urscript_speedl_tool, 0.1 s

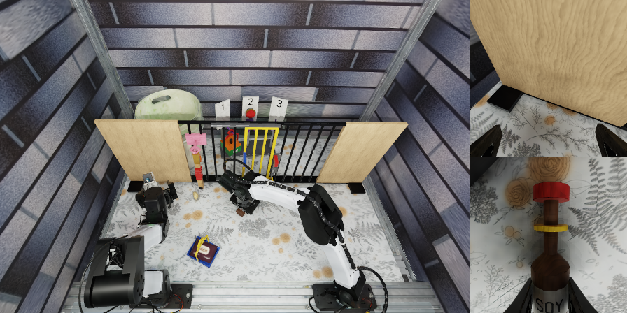R 50 857 448, 6 97 25, 81 10 -58, 36. L -306 778 487, -33 35 87, 93 -3 37, 95. Camera 886, 1 77 64, 100 -1 0

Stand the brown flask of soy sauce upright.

speedl(in_tool([0.008, 0.008, -0.063, -0.05, -0.02, -0.08]), a=5) # right
rq_move(255) # right
speedl(in_tool([0.000, 0.000, 0.000, 0.00, 0.00, 0.00]), a=5) # left
rq_move(0) # left
